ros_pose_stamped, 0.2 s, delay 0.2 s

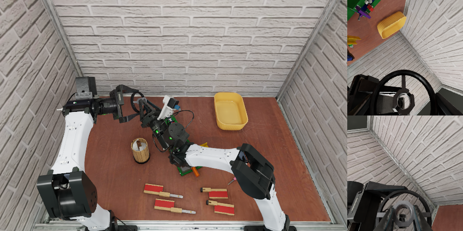R 383 178 350, 78 52 34, 60 -46 -65, 28. L 388 206 346, 45 -83 -33, 77 17 62, 80. Camera -131 70 901, 63 0 -77, 0 -100 0
right_pose: {position: {x: 0.3832, y: 0.1777, z: 0.3499}, orientation: {x: -0.570, y: 0.050, z: -0.637, w: 0.516}}
right_gripper: {position: 0.0278}
left_pose: {position: {x: 0.3881, y: 0.2058, z: 0.3457}, orientation: {x: 0.637, y: 0.511, z: -0.105, w: 0.567}}
left_gripper: {position: 0.0801}

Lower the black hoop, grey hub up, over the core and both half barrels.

right_pose: {position: {x: 0.3833, y: 0.1778, z: 0.3495}, orientation: {x: -0.570, y: 0.050, z: -0.637, w: 0.516}}
right_gripper: {position: 0.0000}
left_pose: {position: {x: 0.3879, y: 0.2057, z: 0.3455}, orientation: {x: 0.637, y: 0.511, z: -0.105, w: 0.567}}
left_gripper: {position: 0.0929}
